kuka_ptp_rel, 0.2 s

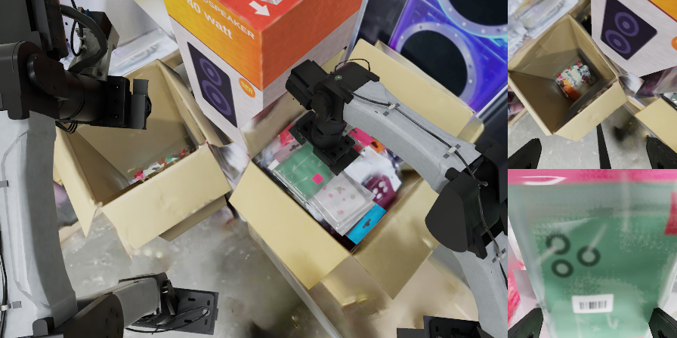R joints 44 140 129 -78 -1 85, 342 19 488, -1 1 -100, -67 -75 -1, 92. L joints 14 78 99 -83 7 12, 280 359 736, 48 0 -88, 0 -100 0, 92. Camera -3 101 1200, 39 7 -92, 11 -99 -3

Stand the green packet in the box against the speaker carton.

R: PTP_REL {A1 0.07, A2 1.40, A3 2.49, A4 -1.92, A5 0.02, A6 -0.22}
R: GRIP(92.2)
